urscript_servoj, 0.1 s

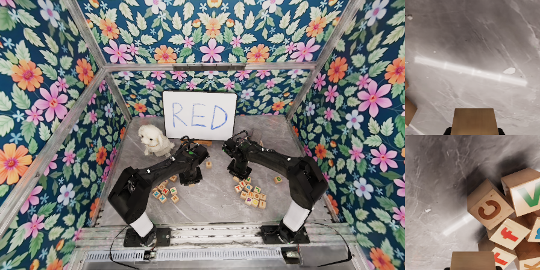R joints 36 103 74 -63 0 73, 250 -121 75, -5 -3 -100, -59 -80 6, 29. L joints -40 95 67 -61 0 -54, 222 115 83, -2 1 -100, 24 -97 -1, 29. Camera -100 61 875, 62 -1 -79, -2 -100 0
servoj([0.6335, 1.7984, 1.2868, -1.1057, 0.0002, 1.2794]) # right
rq_move(175) # right
servoj([-0.7060, 1.6641, 1.1740, -1.0704, 0.0045, -0.9481]) # left
rq_move(176) # left

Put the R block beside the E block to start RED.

servoj([0.7243, 1.7671, 1.2764, -1.0572, 0.1496, 1.3958]) # right
rq_move(255) # right
servoj([-0.6554, 1.7789, 1.3347, -1.1153, 0.0026, -0.8239]) # left
rq_move(255) # left
